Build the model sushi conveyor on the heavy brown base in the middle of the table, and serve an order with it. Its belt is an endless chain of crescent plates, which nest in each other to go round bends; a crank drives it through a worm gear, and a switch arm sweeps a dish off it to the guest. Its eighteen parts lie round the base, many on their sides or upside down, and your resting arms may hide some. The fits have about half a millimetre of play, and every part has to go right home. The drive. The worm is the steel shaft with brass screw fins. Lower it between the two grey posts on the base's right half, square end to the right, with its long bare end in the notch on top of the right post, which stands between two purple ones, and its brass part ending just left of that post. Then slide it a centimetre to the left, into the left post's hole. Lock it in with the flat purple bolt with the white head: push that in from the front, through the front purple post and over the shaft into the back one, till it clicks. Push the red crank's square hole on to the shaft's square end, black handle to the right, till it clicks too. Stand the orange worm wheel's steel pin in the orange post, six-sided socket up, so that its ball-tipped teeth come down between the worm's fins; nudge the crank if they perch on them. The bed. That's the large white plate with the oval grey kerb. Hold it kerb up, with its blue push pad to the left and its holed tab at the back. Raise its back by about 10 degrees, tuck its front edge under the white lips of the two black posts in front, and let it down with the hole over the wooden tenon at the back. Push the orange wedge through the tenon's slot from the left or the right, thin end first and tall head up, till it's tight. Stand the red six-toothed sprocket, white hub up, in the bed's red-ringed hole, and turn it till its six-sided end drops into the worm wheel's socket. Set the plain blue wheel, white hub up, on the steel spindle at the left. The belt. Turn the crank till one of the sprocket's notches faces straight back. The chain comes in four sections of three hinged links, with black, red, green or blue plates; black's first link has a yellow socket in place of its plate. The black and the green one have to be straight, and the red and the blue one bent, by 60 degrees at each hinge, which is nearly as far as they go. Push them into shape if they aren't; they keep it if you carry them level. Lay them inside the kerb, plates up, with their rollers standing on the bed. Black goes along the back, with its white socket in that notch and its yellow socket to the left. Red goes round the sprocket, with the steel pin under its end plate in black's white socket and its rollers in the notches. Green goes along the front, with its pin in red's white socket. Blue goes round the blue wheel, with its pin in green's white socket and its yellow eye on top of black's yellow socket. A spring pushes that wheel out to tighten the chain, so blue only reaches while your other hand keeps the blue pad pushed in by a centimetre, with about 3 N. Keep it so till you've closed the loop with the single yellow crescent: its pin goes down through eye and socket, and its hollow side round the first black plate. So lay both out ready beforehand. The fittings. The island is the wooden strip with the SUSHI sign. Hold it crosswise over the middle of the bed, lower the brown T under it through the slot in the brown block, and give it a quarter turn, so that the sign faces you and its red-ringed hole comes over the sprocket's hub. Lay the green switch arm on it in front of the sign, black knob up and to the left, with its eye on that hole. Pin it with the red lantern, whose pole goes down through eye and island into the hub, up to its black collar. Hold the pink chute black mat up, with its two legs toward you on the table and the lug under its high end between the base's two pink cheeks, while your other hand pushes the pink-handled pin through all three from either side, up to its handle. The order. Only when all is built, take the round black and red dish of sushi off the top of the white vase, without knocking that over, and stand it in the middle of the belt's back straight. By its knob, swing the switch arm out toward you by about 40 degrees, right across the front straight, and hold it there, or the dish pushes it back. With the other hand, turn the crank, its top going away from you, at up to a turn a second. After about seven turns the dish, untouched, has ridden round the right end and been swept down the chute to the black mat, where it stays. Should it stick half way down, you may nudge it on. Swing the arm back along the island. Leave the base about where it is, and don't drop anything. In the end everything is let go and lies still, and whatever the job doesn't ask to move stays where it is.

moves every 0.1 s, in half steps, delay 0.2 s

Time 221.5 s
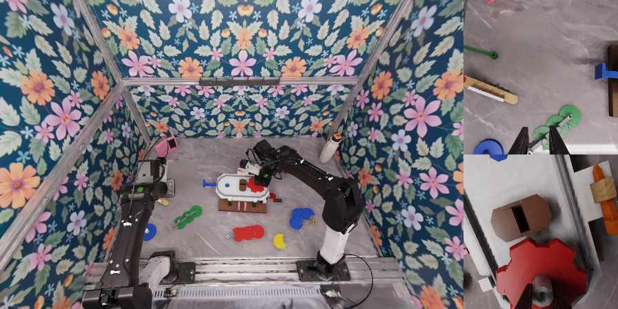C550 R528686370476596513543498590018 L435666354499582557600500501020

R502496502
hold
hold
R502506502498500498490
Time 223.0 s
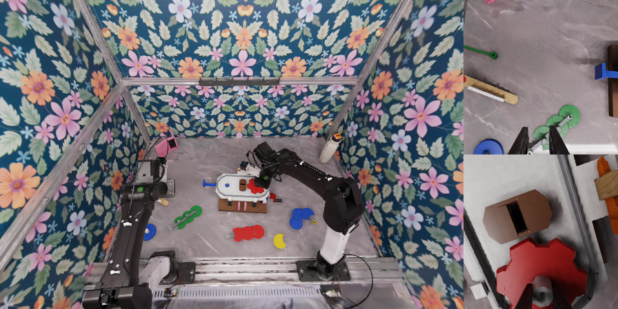C550 R529690371476596514543498590018 L435666354499582557600500501020

R500514502
R500514502
R500514502
R500514502
R500514502
R500514502
R500514502
R500512502
R500512502
R500510502
R500506500
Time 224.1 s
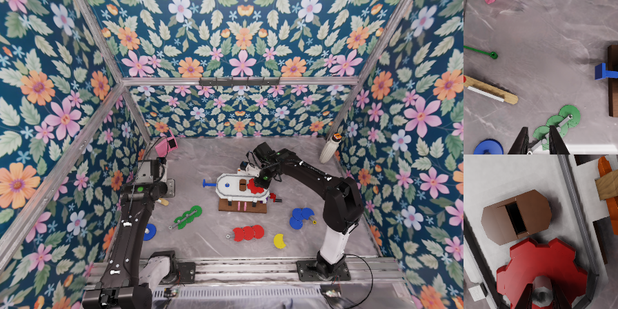C550 R529691371476596514543498590018 L435666354499582557600500501020

R500506502
R500506502
R498508500
R500506500
R500506502
R500508500
R500506500
R500506500
R498506502
R500508500498500502490
R500508500
R500508500
R498504500
R498504500
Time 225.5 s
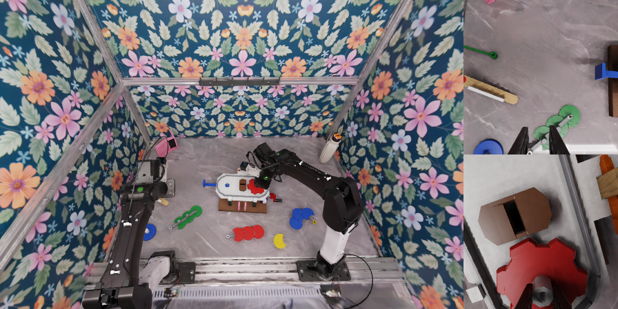C550 R529691371476596514543498590018 L435666354499582557600500501020

R498504500
R498504500
hold
hold
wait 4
